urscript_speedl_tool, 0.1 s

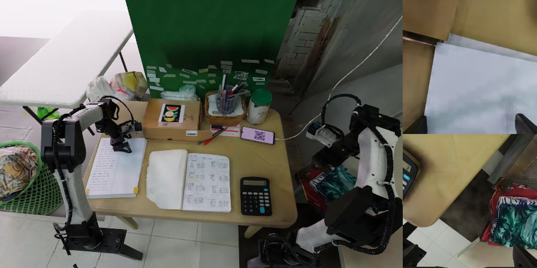R 426 670 348, -11 99 13, 80 1 59, 93. L -331 858 525, 36 93 -4, 21 -12 -97, 81. Camera 877, 1 83 56, 100 -1 0

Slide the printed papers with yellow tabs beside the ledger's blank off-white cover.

speedl(in_tool([0.000, 0.000, 0.000, 0.00, 0.00, 0.00]), a=5) # right
rq_move(0) # right
speedl(in_tool([0.001, 0.051, 0.008, -0.03, 0.01, 0.10]), a=5) # left
rq_move(34) # left
